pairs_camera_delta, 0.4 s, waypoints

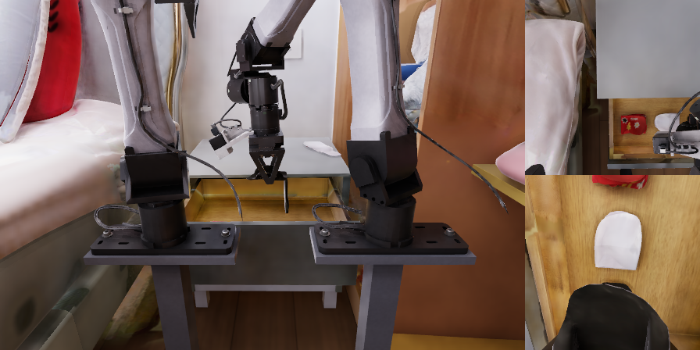R 13 -3 679, 7 95 30, -1 -30 95, 55. L -181 -279 628, 5 66 75, 100 0 -7, 92. Camera 594, -3 -94 -35

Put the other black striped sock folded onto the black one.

R: position x=-11 y=+19 z=+12 rotation rx=+3.1 ry=+1.5 rz=+2.9 grip=-5 | L: position x=+0 y=+0 z=+0 grip=+1
